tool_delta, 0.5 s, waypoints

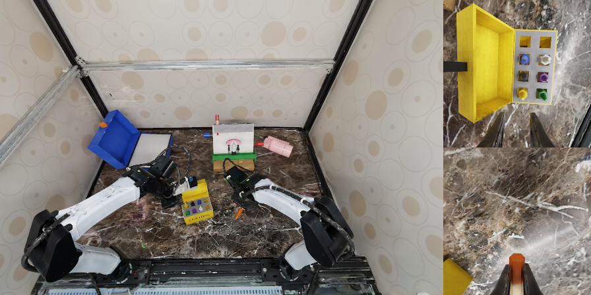R 98 811 367, 5 97 24, 86 8 -51, 15. L -164 755 356, 35 93 15, 32 3 -95, 27. Camera 897, 0 77 64, 100 0 0

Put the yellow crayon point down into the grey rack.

R558456461519522495485 L495505501497494502499
